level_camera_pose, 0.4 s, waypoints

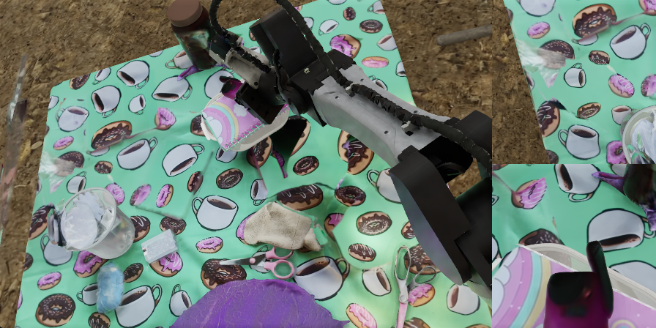R -199 624 520, -68 57 46, 57 1 82, 30. L -593 414 390, 8 88 46, 98 1 -18, 93. Camera 724, -26 82 50, 95 30 0
R450656380432557546557501582030 L352603348508588546598501482093

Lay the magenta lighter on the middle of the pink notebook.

R449660380432558546557502582020
